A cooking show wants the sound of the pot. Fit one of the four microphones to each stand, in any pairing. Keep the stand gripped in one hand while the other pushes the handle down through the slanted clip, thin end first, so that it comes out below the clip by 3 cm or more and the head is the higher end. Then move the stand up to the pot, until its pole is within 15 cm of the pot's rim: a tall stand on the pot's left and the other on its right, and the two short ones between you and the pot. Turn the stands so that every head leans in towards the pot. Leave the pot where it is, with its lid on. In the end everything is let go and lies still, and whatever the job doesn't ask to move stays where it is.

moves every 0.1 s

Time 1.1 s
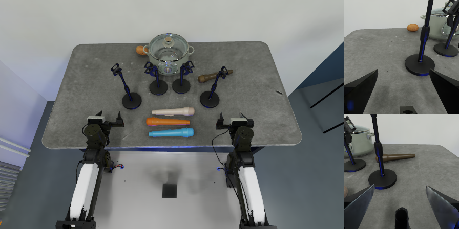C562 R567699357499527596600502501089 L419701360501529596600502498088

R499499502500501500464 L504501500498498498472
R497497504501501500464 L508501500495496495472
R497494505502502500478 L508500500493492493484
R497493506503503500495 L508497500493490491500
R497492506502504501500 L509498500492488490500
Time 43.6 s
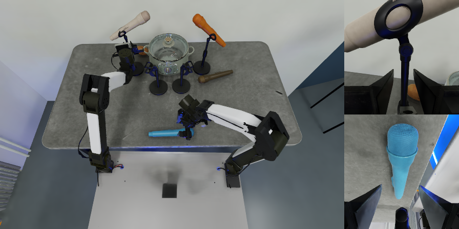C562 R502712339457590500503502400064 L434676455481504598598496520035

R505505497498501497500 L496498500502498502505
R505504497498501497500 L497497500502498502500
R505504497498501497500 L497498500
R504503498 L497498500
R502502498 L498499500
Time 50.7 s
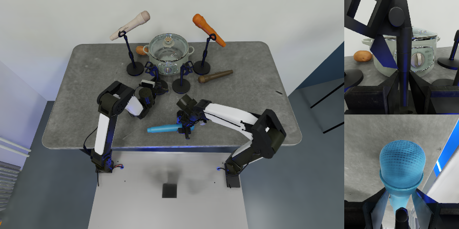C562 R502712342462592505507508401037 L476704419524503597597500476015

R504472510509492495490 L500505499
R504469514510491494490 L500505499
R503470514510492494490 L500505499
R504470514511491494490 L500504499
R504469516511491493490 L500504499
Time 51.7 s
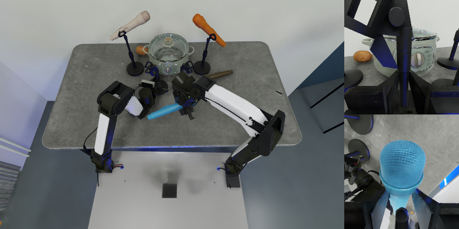C562 R502683357473593526535535413037 L476704419525503597597500475015

R501472521512491493490 L500503500
R501474519512492494490 L500503500
R500474521512491494490 L500503500
R499473524513490493490 L500503500
R499477521511492494490 L500503500
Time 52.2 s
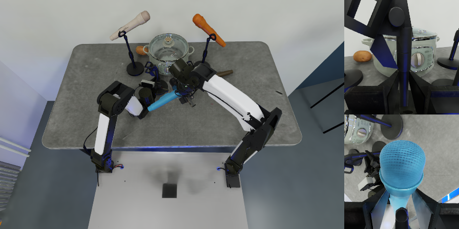C562 R501670367476589539550546427037 L476704419525503597597500475015

R500477522512492494490 L500503500
R500475525514490494490 L500503500
R500479521512492495490 L500503500
R499478523514492495490 L500503500
R498475528516490495490 L500503500
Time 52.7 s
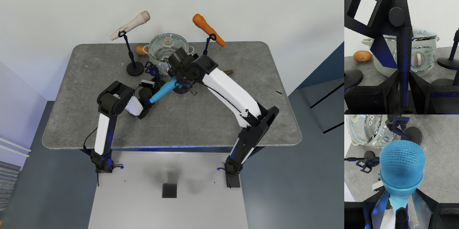C562 R500661376477583551563553443037 L476704419525503597597500475015

R498480523513492497490 L500503500
R498480525514492496490 L500503500
R496478529516490495490 L500503500
R496481523513493497490 L500503500
R496481526514492497490 L500503500
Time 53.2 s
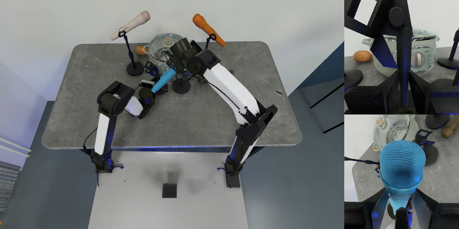C562 R499653387474574562572558462037 L476704419525503597597500475015

R494479531516490497490 L500503500
R494482525513492498490 L500503500
R492482525513491498490 L500503500
R489481530516489497490 L500503500
R491483526513492498490 L500503500
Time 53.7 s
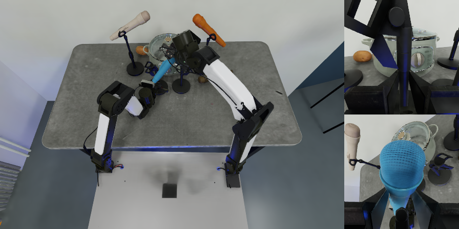C562 R497647399468563571579559483037 L476704419525503597597500475015

R490482527514492498490 L500503500
R488481531516490498490 L500503500
R489484527513491498490 L500503500
R491485524512492498490 L500503500
R490485521512492498490 L500503500
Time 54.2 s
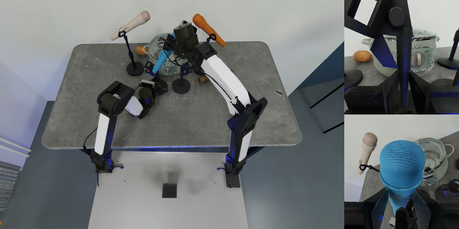C562 R493642410462552576583556503037 L476704419525503597597500475015

R490486522512492499490 L500503500
R492488519511493499490 L500503500
R492489515510494499490 L500503499
R492491512509495500490 L500503500
R491493510508495500490 L500503500
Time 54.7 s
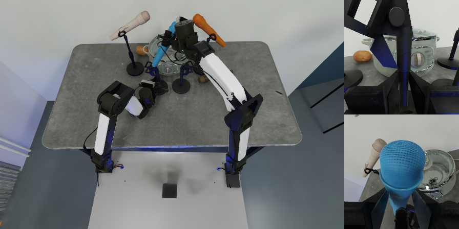C562 R490640417457544579583553516037 L476704419525503597597500475015

R492494509508496500490 L500503500
R493496509507496499490 L500503500
R494496509507496499490 L500503500
R494496509507496500490 L500503500
R495495506505497501490 L500503500
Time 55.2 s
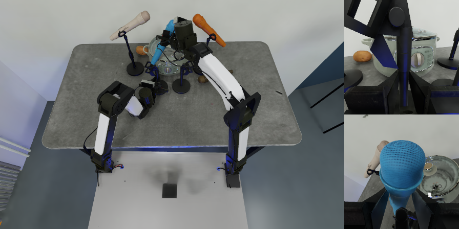C562 R488640420454539579583550524037 L476704419525503597597500475015

R496495504503498501490 L500503500
R498496502 L500502500
R498495502 L500503500
R498495502 L500503500
R498495502 L500503500
R499495502 L500503500
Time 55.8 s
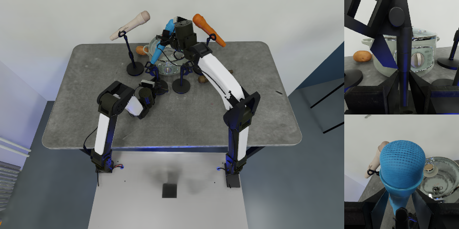C562 R488640421453538579583550525037 L476704419525503597597500475015

R499497501 L500502500
R499498500 L500503500
L500503500
L500502500
L500503500
R498504498501501501490 L500503500
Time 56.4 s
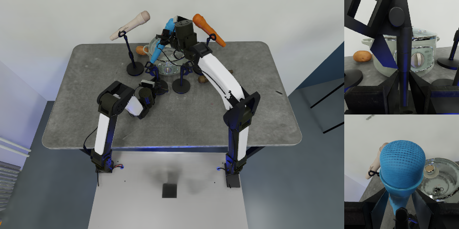C562 R487640421452537580583550526037 L476704419525503597597500475015

R496508496502502502490 L500503500
R493511496502502502490 L500503500
R492510497 L500503500
R492511498 L500503500
R492513498 L500503500
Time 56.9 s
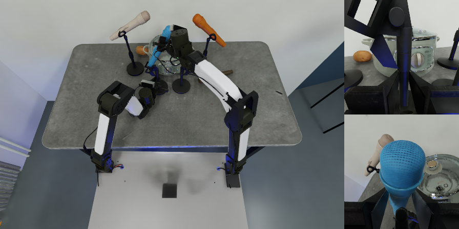C562 R483647420453535581582550527037 L476704419525503597597500475015

R491514498 L500503500
R491515498 L500502500
R489520497 L500503500
R487524498 L500503500
R486526498 L500503500
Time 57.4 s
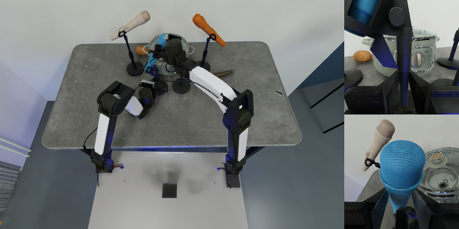C562 R478656418452535581582550527037 L476704419525503597597500475015

R486525498 L500503500
R487523498 L500502500
R489520498 L500503500
R491516498 L500503500
R494513498 L500502500
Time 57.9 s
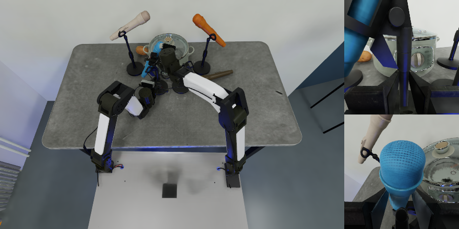C562 R473665418453534581582550527037 L476704419525503597597500475015

R495511498 L500503500
R495510498 L500503500
R495511498 L500503500
R495511498 L500503500
R495510498 L500503500
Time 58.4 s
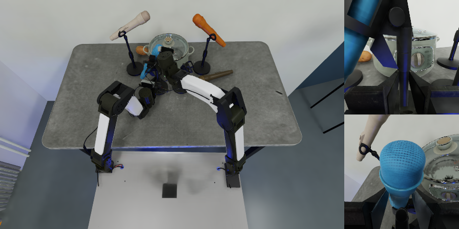C562 R471668417453534582582550527037 L476704419525503597597500475015

R495510498 L500502500
R497509498 L500503499
R498508498 L500503499
R498507498 L500503499
R498507498 L500503499
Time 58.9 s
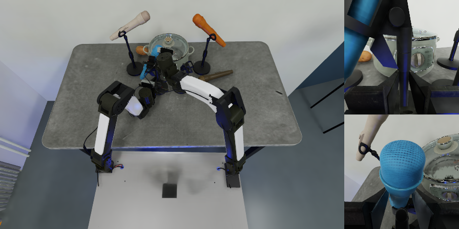C562 R470668417453533582582550526037 L476704419525503597597499475015

R498507498 L500503499
R498506498 L500503499
R499506498 L500503500
R499505498 L500503500
R499505498 L500503499
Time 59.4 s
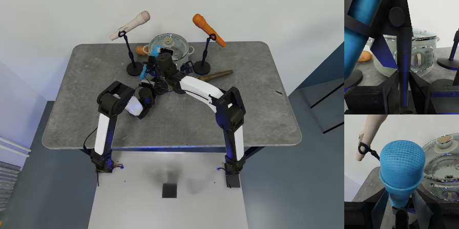C562 R470669417453533582582551526037 L476704419525503597597499475015

R499504498 L500503499
R499504498 L500502500
R499504498 L500503500
R499504498 L500503499
R499504498 L500503499
R500503499 L500503500
R499503499 L500503500
R499502499 L500503500
R500502499 L500503500
R499502499 L500503500
R499502499 L500502500
R499502499 L500503500
R501500500 L500503500
R502497500 L500503499
R501498500500500500528 L500503500
R501498500500500501528 L500502500
R502496501501501501523 L500502500
R506482508505504504505 L500502500
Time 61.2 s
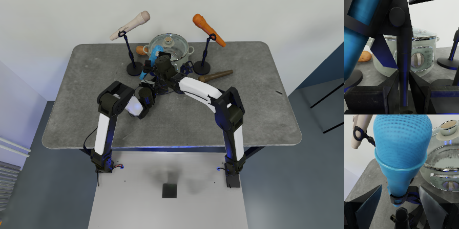C562 R469675414451540578583549526064 L476704419525503597597500475015

R514473500506505504500 L500503500
R521468489505506504500 L500503500
R529466486502509504500 L500502500
R534470488499512503500 L500503500
R532478495498513502500 L500503500
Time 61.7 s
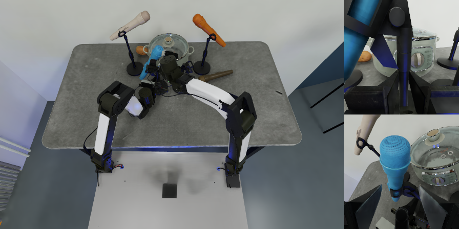C562 R478667407457541581584551518064 L476704419525503597597500475015

R534482501497514502500 L500487499499499501490
R538483505495515502500 L499472500499498501490
R538481507496515502500 L499464500
R541481510496517502500 L497460501505493499490
R543485510495518502500 L495454502508489498490
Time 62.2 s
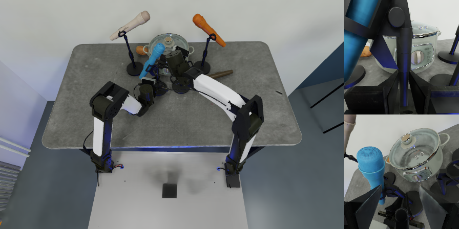C562 R492666407473552581586551496064 L476703418521515596598503478015

R535487509496515502500 L495454503510489496490
R536490510496515502500 L494458504512487496490
R539493511495517502500 L492464504511485496490
R533494511497515501500 L493467503511487496490
R534499512496515501500 L492469503510486496490
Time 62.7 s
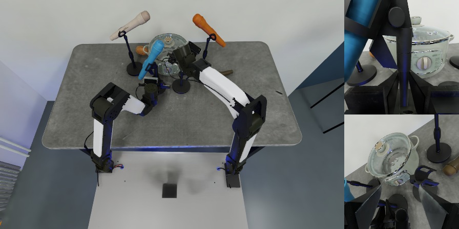C562 R507667410489562577583549472064 L474699417504514599600505495015

R536502513495516501500 L491469503510483496490
R532500512497514501500 L493469503511485495490
R532502512497515501500 L492471502510485495490
R533504514496516501500 L491471501510483495490
R531503513497515500500 L492470501510485495490
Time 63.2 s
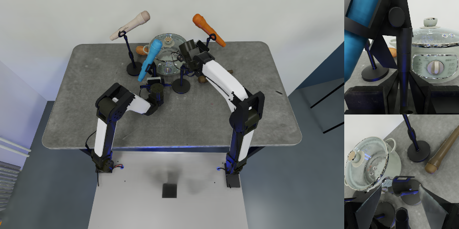C562 R520674413503572569575544450064 L471698417483511598598507516015

R532506514497515499500 L492473500509485496490
R532507515497515500500 L492475500508484496490
R531507515497514500500 L493476500508486496490
R531510515497514499500 L493476500508487495490
R530515516496514499500 L493477500508487495490
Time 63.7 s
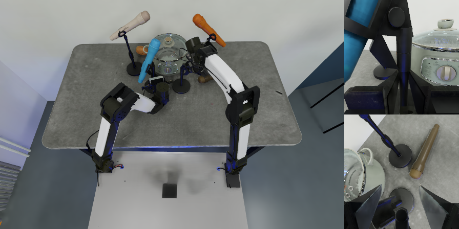C562 R532683418516580558564537432064 L468697417465509593593508535015

R530515516497514499500 L493477499508487495490
R530515517497513499500 L494479498507488496490
R528516518498513499500 L494480498507488496490
R527520518497513499500 L494480499507489496490
R527521518497512499500 L495489499507490496490
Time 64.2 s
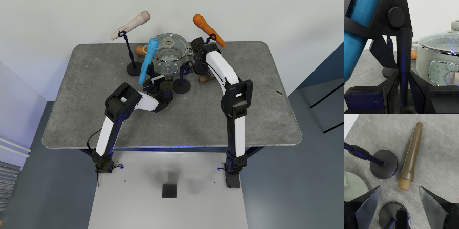C562 R543696423525586544551527418064 L466697416451506587587508548015

R526521518497512499500 L495497499507490495490
R524519518498511499500 L496501498506491495490
R519512513500508499500 L497494499507493495490
R515509510501507499500 L499492500507495494490
R512507511501507499500 L499492500507497494490
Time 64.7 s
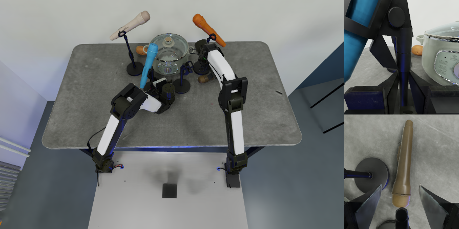C562 R550706428530589535541521411064 L465703415444506583583508555015

R513508511501507499500 L499493500507497495490
R513507508501506498500 L500495500506498496490
R512503508502505498500 L500496500504499497490
R510500509502504498500 L501497501503499498490
R510500508502504498500 L502498501
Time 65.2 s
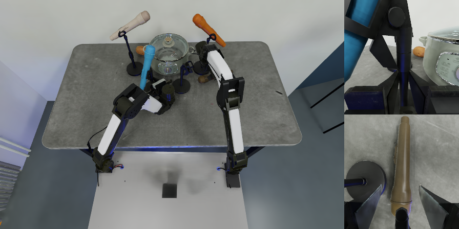C562 R553712429531590530536518408064 L464704415442504581581502558016

R510500507502504498500 L502499501
R510500507502504498500 L502501501
R510499508502504498500 L503501501
R509497507503503498500 L503501501500502501528
R508495505503502498500 L504501501500502501528
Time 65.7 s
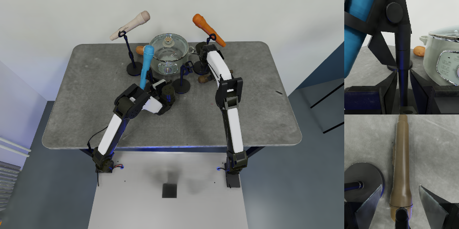C562 R554715430532591527533516407064 L464706415442504582582503558029

R508494506504502498500 L503499500501501500522
R507492506504502498500 L501489500504499497505
R507491507504502498500 L500488500504499497500
R507491507504502498500 L500488500504499497500
R506494505503502498500 L500489500503499498500
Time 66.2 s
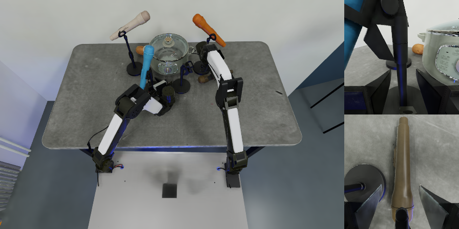C562 R554714430533590528533517407064 L465707415443504582582503557042

R505497503 L500492500502499498500
R503497502 L500496500
R501498501
hold
hold
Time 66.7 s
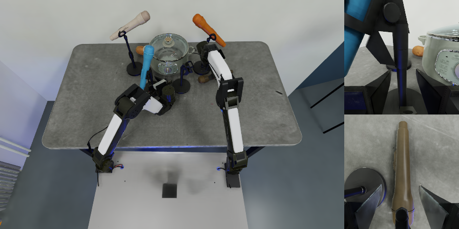C562 R556713431534589529532518407064 L465705415443504582582502557042

hold
hold
hold
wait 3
L507500489500500500509
L515499479500501500509
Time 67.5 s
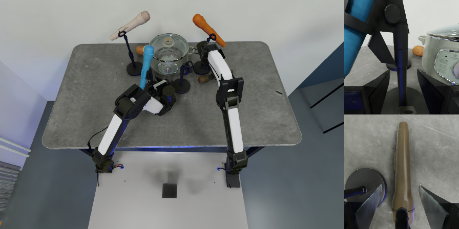C562 R556713431534589529532518407064 L467705413443504582582502557048

L522499478501507500506
L523500484501512500500
L522501497501516500500
L523501507501520501500
L529501504501515501500
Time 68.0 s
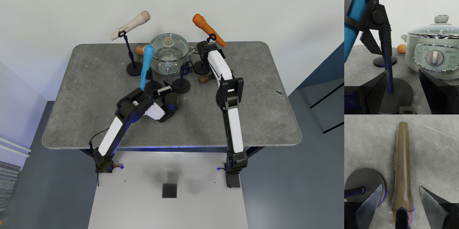C562 R556713431534589529532518407064 L477705409461503592592501539051

L536499497501510501500
L540501491500507501500
L539503493499508502500
L534504496499508502500
L530504498500508502500
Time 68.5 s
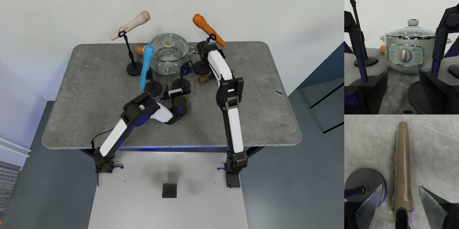C562 R556713431534589529532518407064 L495704406473502596596500527051

L524505499500507502500
L519504502500507502500
L517504504500506502500
L515504504500505502500
L513504502499504502500
